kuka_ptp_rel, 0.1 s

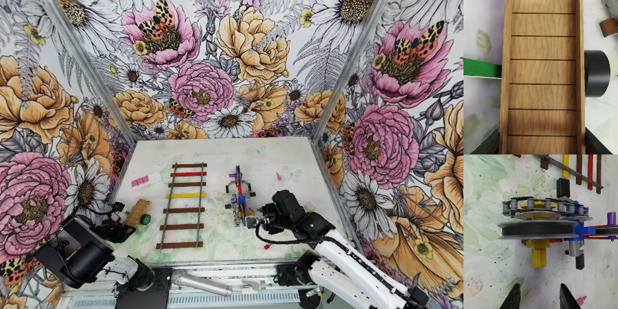R joints 35 47 39 -42 -9 -64, 184 -142 163, 43 49 -76, 85 6 52, 36. L joints 56 87 40 -46 32 75, 191 428 40, 42 -32 -85, -34 -92 18, 66. Camera -98 -26 885, 63 -1 -77, -3 -100 0

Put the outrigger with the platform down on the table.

R: GRIP(35.6)
L: PTP_REL {A1 0.04, A2 0.04, A3 0.00, A4 -0.04, A5 0.00, A6 0.05}
L: GRIP(24.7)
